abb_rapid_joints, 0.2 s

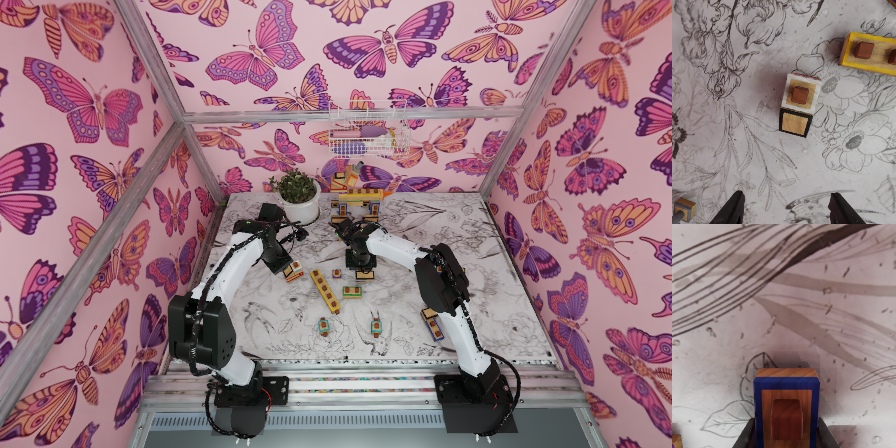R joints 40 132 105 -55 8 40, 385 -16 19, 20 -1 -98, -1 -100 1, 31. L joints -11 91 77 -62 -1 40, 332 243 147, 25 -4 -97, -75 -64 -17, 48. Camera -121 59 908, 62 1 -79, -1 -100 -2
T_ROB_R: MoveAbsJ [40.0,131.6,105.4,-54.5,8.4,39.8], vmax, fine, tool0;
T_ROB_R: g_MoveTo 30.6;
T_ROB_L: MoveAbsJ [-11.4,90.6,77.2,-61.8,-1.0,39.8], vmax, fine, tool0;
T_ROB_L: g_MoveTo 48.1;

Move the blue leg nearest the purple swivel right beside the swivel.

T_ROB_R: MoveAbsJ [40.4,131.7,105.0,-53.4,8.2,39.8], vmax, fine, tool0;
T_ROB_R: g_MoveTo 0.0;
T_ROB_L: g_MoveTo 49.4;
